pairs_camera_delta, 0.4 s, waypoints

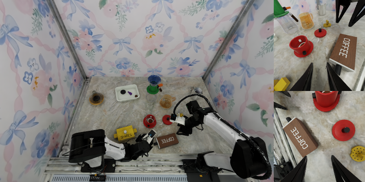R 278 253 823, -39 57 72, 34 -64 69, 62. L 89 299 811, 58 -23 78, 71 61 -35, 33. Camera 879, 1 -63 -78

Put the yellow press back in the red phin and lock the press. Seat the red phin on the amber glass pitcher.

R: position x=+18 y=-28 z=+17 rotation rx=-4.1 ry=+18.4 rz=+15.0 grip=-12 | L: position x=-17 y=-18 z=+20 rotation rx=+6.2 ry=-3.7 rz=-20.1 grip=+1
